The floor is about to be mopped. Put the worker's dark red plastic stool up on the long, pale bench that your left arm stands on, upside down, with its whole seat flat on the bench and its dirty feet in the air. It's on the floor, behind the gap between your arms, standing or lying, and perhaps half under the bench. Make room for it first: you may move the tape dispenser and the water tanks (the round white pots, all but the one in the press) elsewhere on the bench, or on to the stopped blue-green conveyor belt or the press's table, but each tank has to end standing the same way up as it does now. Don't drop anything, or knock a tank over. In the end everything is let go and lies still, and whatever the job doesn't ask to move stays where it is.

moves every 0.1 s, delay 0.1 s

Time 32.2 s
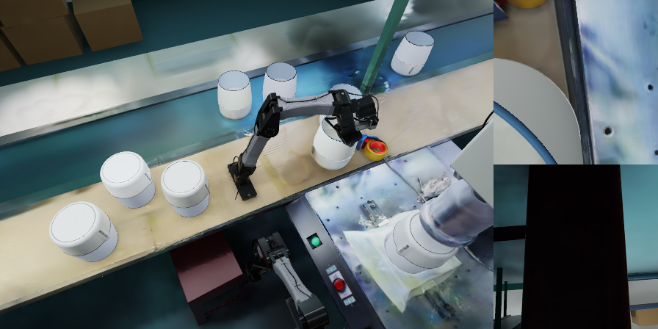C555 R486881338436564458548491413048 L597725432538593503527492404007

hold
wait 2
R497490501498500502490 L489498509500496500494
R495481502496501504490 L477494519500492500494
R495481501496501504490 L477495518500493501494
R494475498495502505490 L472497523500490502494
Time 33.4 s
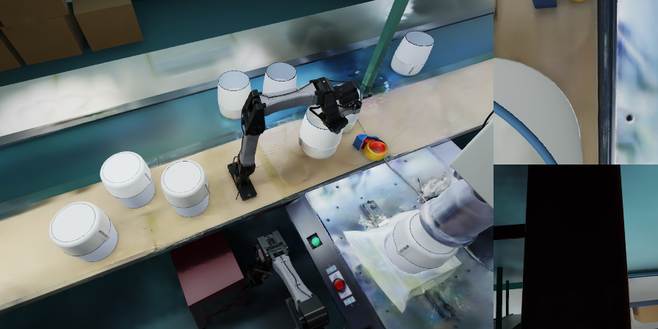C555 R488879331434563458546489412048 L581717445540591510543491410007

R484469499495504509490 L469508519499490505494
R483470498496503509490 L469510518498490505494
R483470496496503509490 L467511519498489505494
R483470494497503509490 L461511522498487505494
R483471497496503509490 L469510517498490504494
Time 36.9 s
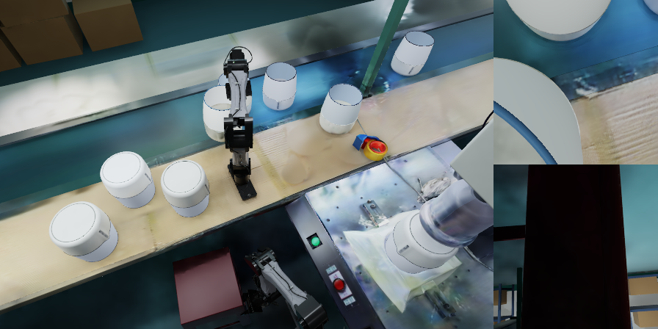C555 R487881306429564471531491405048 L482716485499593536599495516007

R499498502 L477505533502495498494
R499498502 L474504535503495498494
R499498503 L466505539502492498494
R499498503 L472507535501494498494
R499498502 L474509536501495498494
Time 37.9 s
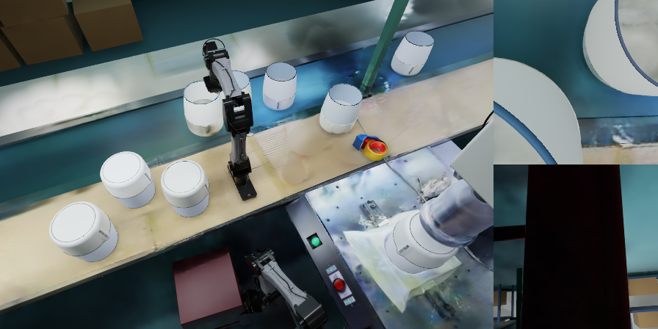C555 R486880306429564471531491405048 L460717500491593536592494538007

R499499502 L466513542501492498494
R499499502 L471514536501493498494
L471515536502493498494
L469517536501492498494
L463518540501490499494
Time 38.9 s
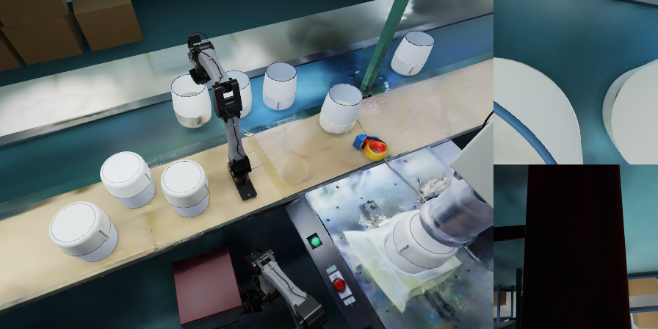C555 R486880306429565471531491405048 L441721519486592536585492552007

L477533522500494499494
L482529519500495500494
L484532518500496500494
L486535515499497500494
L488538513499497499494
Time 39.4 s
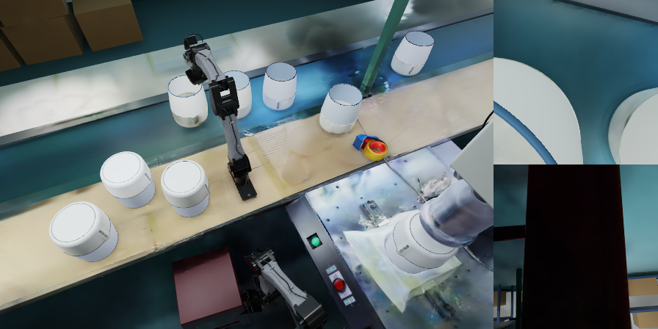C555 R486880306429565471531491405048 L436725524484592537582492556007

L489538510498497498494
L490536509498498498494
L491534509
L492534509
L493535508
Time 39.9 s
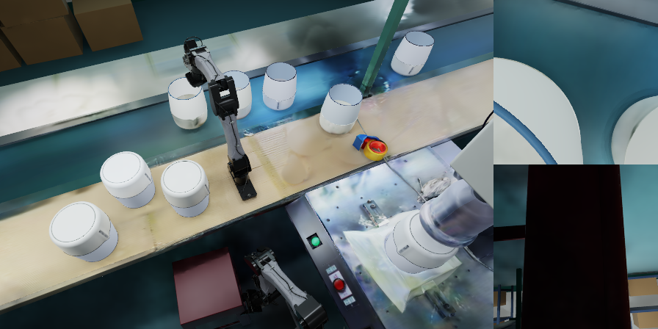C555 R486880306429565471531491405048 L435730524483592537581492558007

L494533507
L494530507
L494526507
L494522507
L494521507
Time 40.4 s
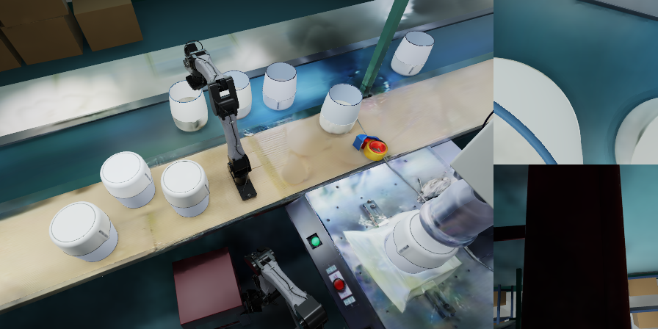C555 R486880306430565471531491405048 L434734525483592536581492558007

L494522506
L495522505
L496521504
L497517503
L499511502
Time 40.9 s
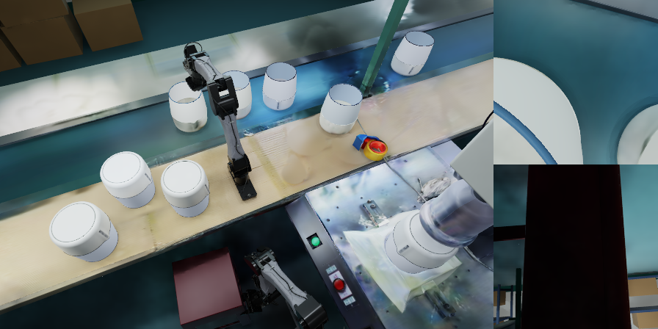C555 R486880306430565471531491405048 L433739526484592535581492558007

L500503501
L500502501
L500502501
R509508491495501495540 L500502501500500500540
R519516482490502489540 L500502501500500500540
R520518480488503488538 L502503499499500499531
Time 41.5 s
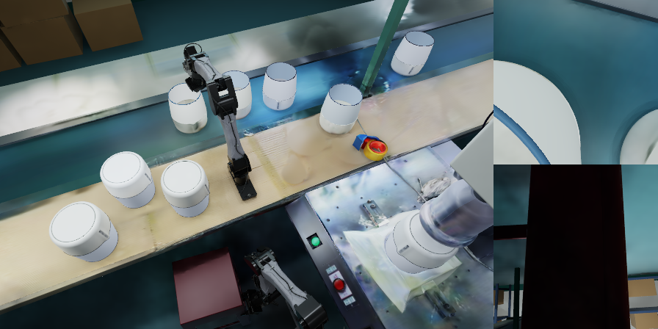C555 R487881306430565470534494406085 L432738527482591537581493558045

R518516482486506488507 L504505496497500498505
R517515482485507488500 L505506495497500497500
R523508483482511487500 L508492490497500497500
R528501485478515485500 L510479484497500497500
R538486490477515486500 L510460481498500498500
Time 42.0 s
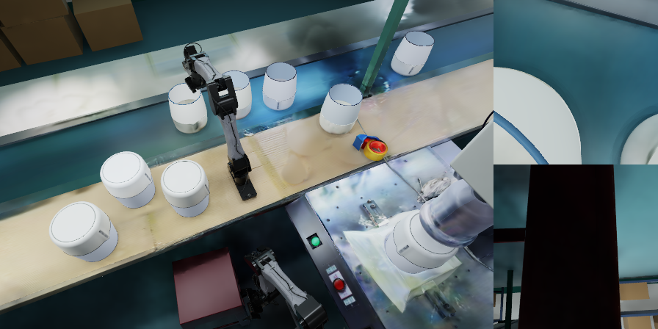C555 R488881306432566469535492407091 L432738527482591536581493558050

R545472492476513488500 L509442480501500499500
R541468490481504490500 L497443493505499502500
R535469482485495493500 L487455502507498503500
R529475471486489493500 L483470508507498503500
R528479461485486492500 L478484515506497503500
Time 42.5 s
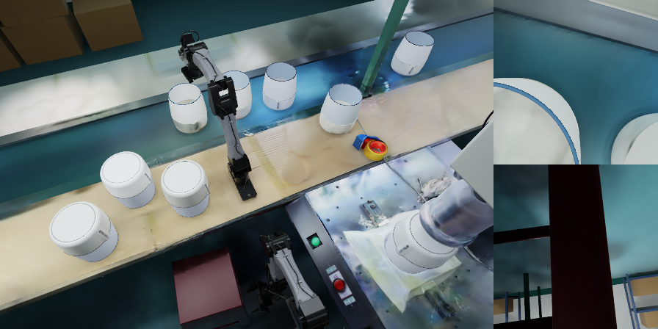C555 R499869312433566468533488406091 L428718528476586544580491560050

R529480458485486491500 L474495521505497503500
R529482460485487490500 L474497524506498504500
R528482464486486490500 L470491525509497505500
R528483468488486491500 L466484528512497507500
R527484469488487490500 L465479529513497508500
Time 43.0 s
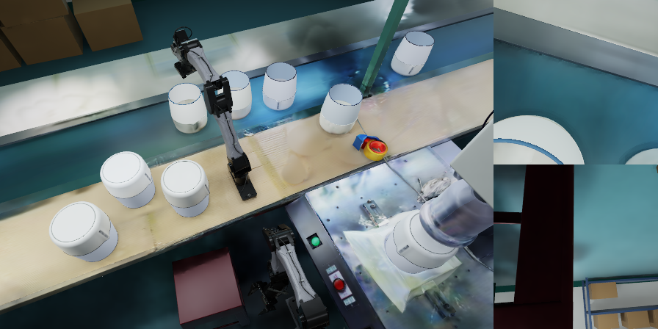C555 R503862308440567456554494416092 L418718536472582549578490562050

R528481469488485491500 L464479529514497509500
R529479468489482491500 L464481528514496509500
R530477468489479492500 L474486521510497507500
R530475468489478492500 L483489514507498505500
R530474468489477492500 L492491508505499503500
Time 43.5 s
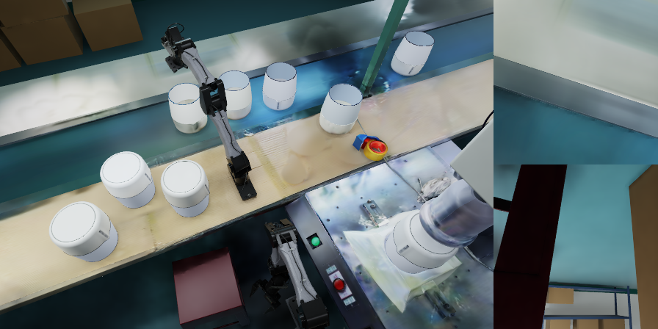C555 R508856308450569448575504433092 L407715544463574557576489564050

R531473468489477492500 L496491506504500503500
R530472468488476492500 L496491505504500503500
R530472468488476492500 L497492505504500502500
R529472469488476491500 L498494504503500502500
R528471469488475491500 L499496502
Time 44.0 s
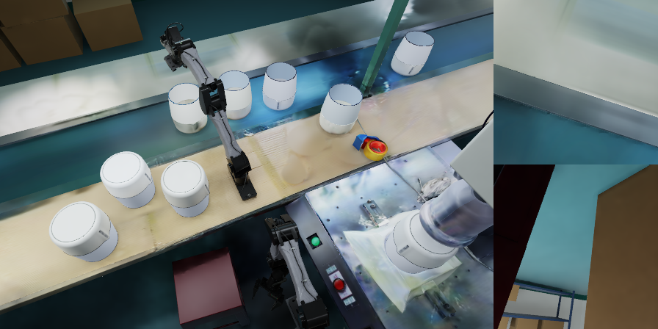C555 R512849308464572441591514461092 L406713545462571559576489563050

R527471469488474491500 L500498500
R527471470489475491500
R527471471489475490500 L501499498
R527471472489475490500 L501495498
R526471474490475489500 L501493498
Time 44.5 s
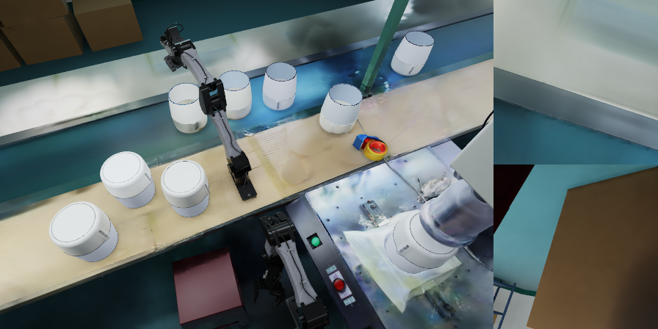C555 R514843306481574436598521496092 L406714546462571559576489563050

R526471475490475489500 L501493498
R527471475491476489500 L501493498
R527471476491476489500 L501493498
R527470476491476487500 L501494498
R528469476491475486500 L501494498
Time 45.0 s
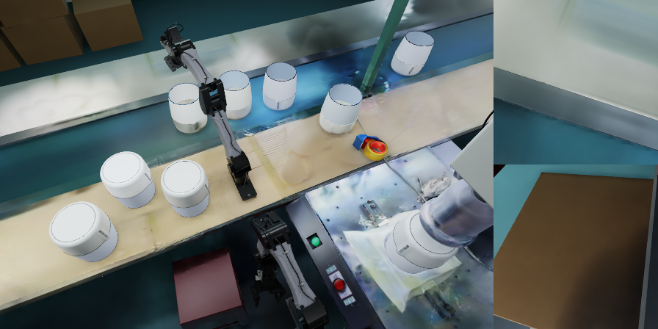C555 R515838305499577436591527531092 L406714546462571559576489563050

R528469476491475485500 L501494498
R529468476492475485500 L501494498
R530469477492476484500 L501496499
R530469478493476484500
R529471479494476484500
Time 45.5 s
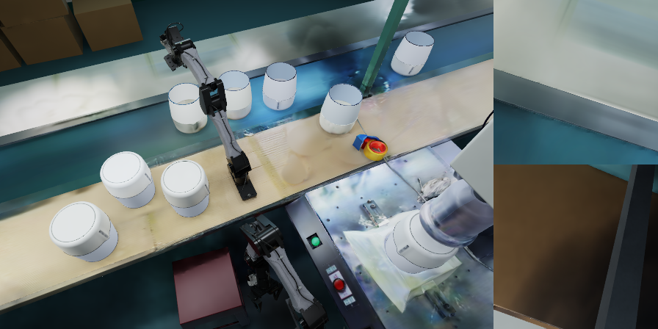C555 R516832303519579441573528562092 L406713545461571559576488563050

R529471480495476484500
R529473481496476484500
R529474483497476484500
R529476484498476484500
R528478485499476484500 L500502499
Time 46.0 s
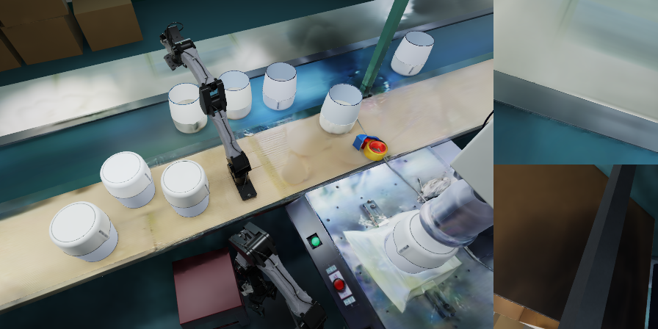C555 R516827298535580452546529584092 L406712545461570560577488563050

R528481487499476484500 L500503499
R526484489501477485500 L500503499
R525486490502477486500 L500503499
R524488492503477487500 L500503500
R521492495505477488500 L500503500
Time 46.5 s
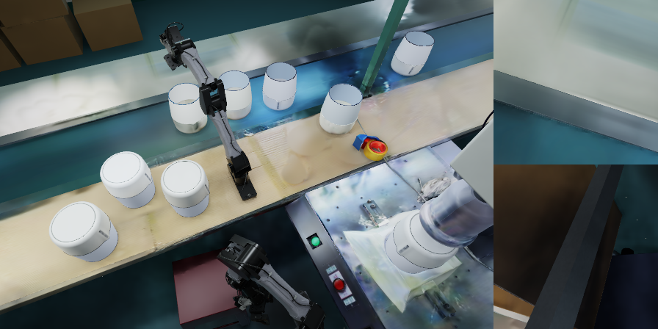C555 R518825293550580467513531594092 L406712545461570560577488563050

R518495497506477489500 L500503500
R517498498507477490500 L500503500
R517499498507477491500 L500502500
R518502499508477491500 L500502500
R519504500509478491500 L500502500
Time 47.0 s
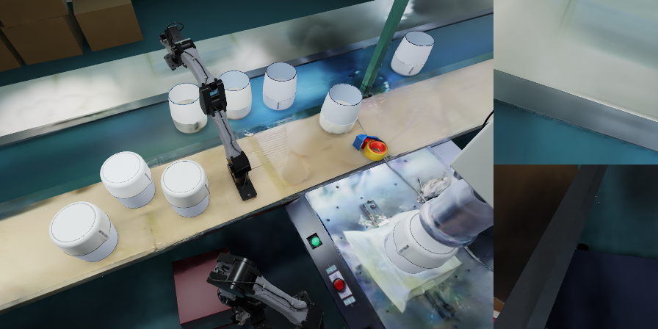C555 R516827291554583485481529594092 L406712545461570560576488563050

R518508501509478491500 L500503500
R520511501510478491500 L500502500
R522514501510478491500 L500502500
R524516502511478490500 L500502500
R523518504511478491500 L500502500
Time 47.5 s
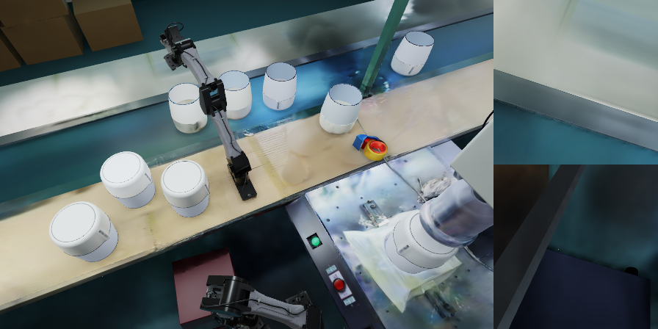C555 R512833287549587508444524580092 L406712545461570560576488563050

R522520506512479492500 L500502500
R518522508512479494500 L500502500
R515524510513479495500 L500502500
R511526511513479497500
R507528512513478498500
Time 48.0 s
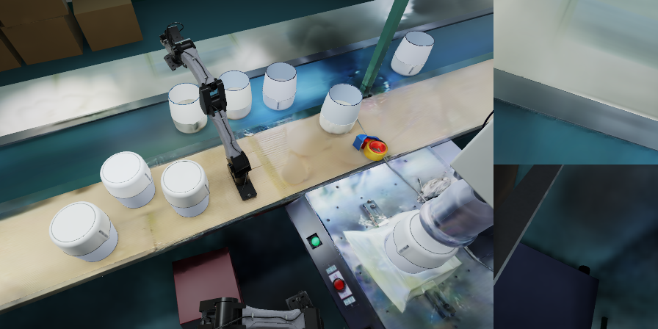C555 R511842285541588526420520556092 L406713545462571559576489563050

R505529514513479499500
R503530516514479499500
R502531518514479500500
R501532519514478500500
R500533521515478501500
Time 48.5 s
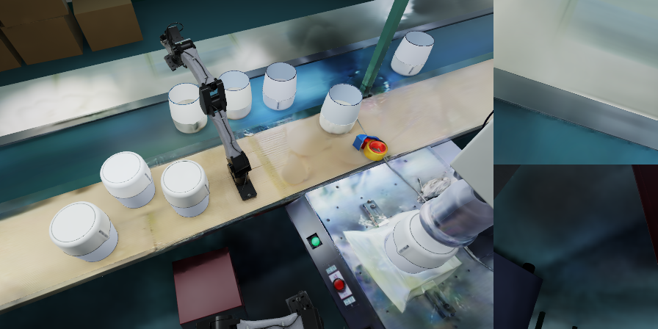C555 R505853284525589539405514529092 L406713545462571559576489563050

R499535522515478501500
R496536523516478502500
R495536524516478502500
R495534525516480502500
R498530525516483502500
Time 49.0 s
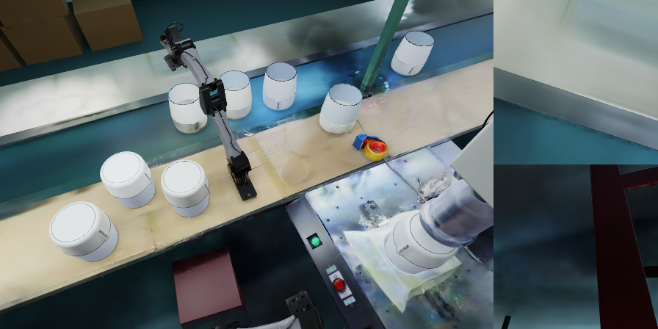C555 R496868286504587549400507496092 L406713545462571559576489563050

R502524524515487502500
R509515521513493501500
R512513521513496501500
R513512521512498500500
R517514521512499500500
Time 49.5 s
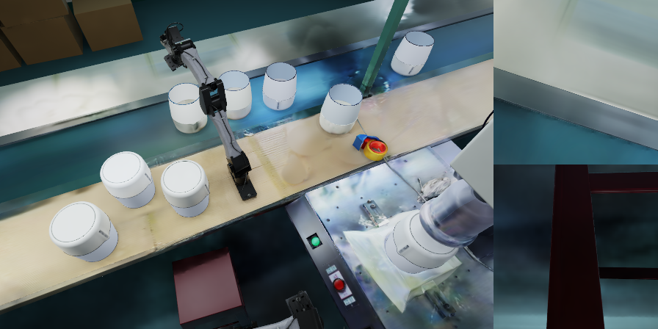C555 R489876288488584552403503474092 L406713545462571559576489563050

R518513521512500500500
R520511521512501500500
R521511521511502500500
R522510521511503500500
R522511521511504500500
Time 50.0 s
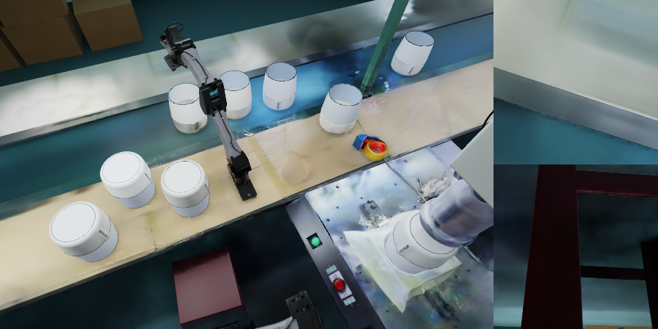C555 R485880289481582553407502463092 L406713545462571559576489563050

R523509521510505500500
R525507520509507500500
R527505520509508499500
R529505520509509499500
R530505519509509499500
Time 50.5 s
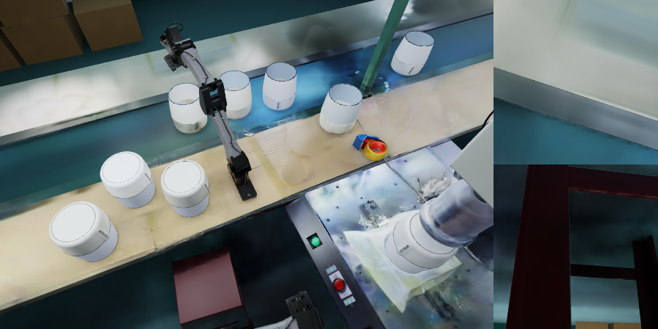C555 R484881289478581554409502460092 L406713545462571559576489563050

R530505519509510499500
R528504517508509499500
R520501513506508500500
R511498509504507501500
R503498504502505502500
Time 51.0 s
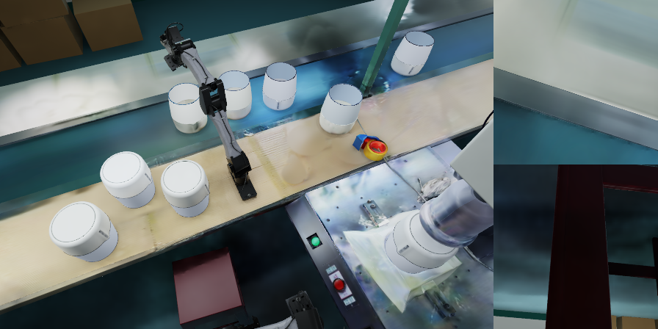C555 R491882294483578561407507465092 L406713545462571559576489563050

R500499501500503502500
hold
hold
hold
hold
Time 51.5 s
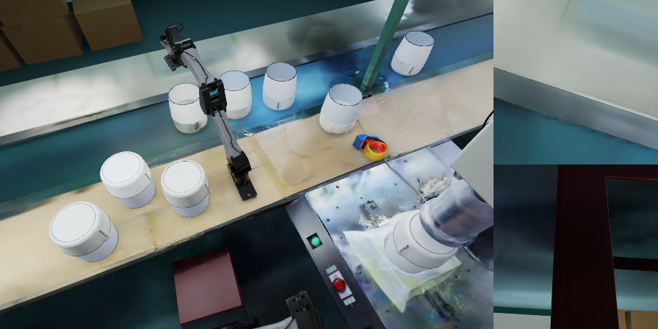C555 R491882294483577562405505468092 L406713545462571559576489563050

R496499505504501501500
R493499510509502502500
R492498518513502503500
R493497524514502504500
R498495528514501502500
R500495527513499501500
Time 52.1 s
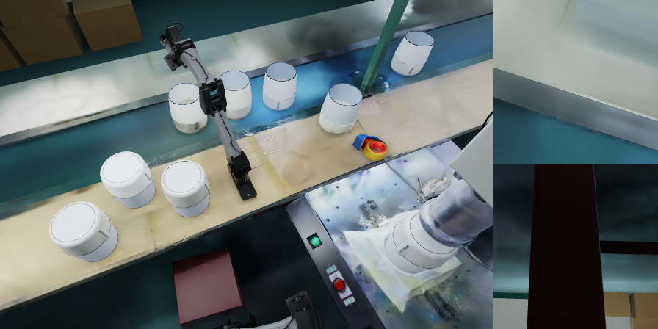C555 R487882300482569571404504473092 L406713545461571559576489563050

R495495521512497502500
R491496514509496503500
R487495510507496503500
R487495509506497503500
R489496510506498503500
